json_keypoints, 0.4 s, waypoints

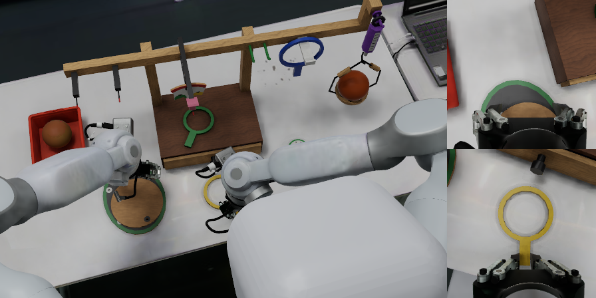R 401 -72 14, 9 2 -100, 25 -97 0, 17. L 554 141 34, 23 -7 -97, -29 -96 0, 84. Camera -31 79 1314, 42 -12 -90, -27 -96 0
{"right": {"points": [390.0, -74.5, 133.0, 396.0, -53.9, 13.5, 405.3, -89.9, 13.5]}, "left": {"points": [526.7, 149.0, 150.5, 539.5, 90.8, 34.0, 569.2, 190.6, 34.0]}}

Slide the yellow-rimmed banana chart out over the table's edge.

{"right": {"points": [390.1, -75.2, 133.0, 398.1, -62.8, 13.5, 403.1, -82.2, 13.5]}, "left": {"points": [526.4, 149.6, 142.0, 539.3, 91.1, 25.7, 568.9, 191.1, 25.4]}}
